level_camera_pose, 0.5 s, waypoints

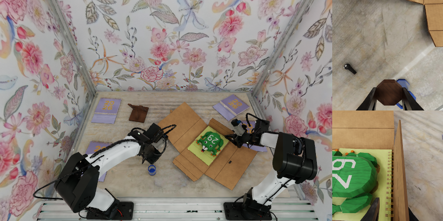R 358 828 506, -60 59 53, 67 2 74, 26. L -59 800 362, 16 97 18, 71 1 -70, 34. Camera 878, 1 77 64, 100 -1 0
R590707377440559553567502574026 L485700341516597518571501430034

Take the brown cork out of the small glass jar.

R590707377440559553567501574026 L489709352518596520570501428029
